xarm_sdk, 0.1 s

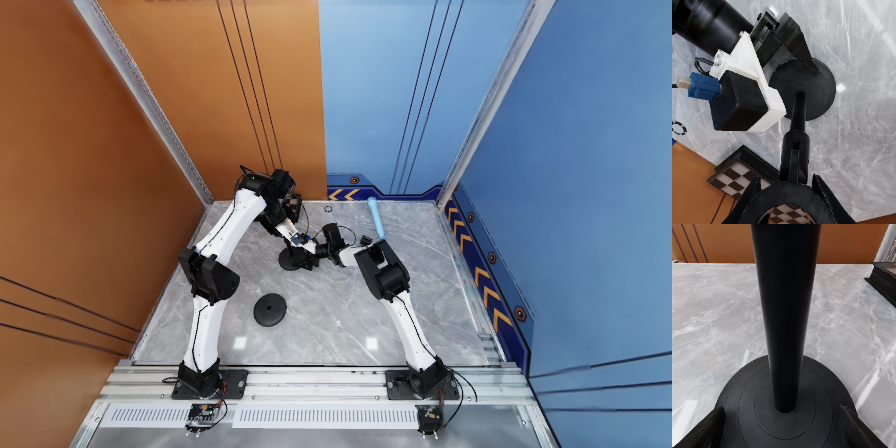R 422 101 28, 1 95 -31, 100 -1 1, 79. L 428 122 181, 16 -6 -99, -67 73 -15, 37. Camera -56 -62 796, 64 0 -77, 0 -100 0
right.set_servo_cartesian([422.2, 100.7, 28.4, 177.6, -72.0, 91.7])
right.set_gripper_position(718)
left.set_servo_cartesian([428.0, 122.4, 180.9, -171.2, 4.4, -137.0])
left.set_gripper_position(341)

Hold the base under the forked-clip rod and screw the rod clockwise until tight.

right.set_servo_cartesian([420.2, 98.8, 13.5, 182.0, -70.5, 87.1])
left.set_servo_cartesian([426.9, 122.4, 182.8, -171.4, 4.3, -139.1])
left.set_gripper_position(337)
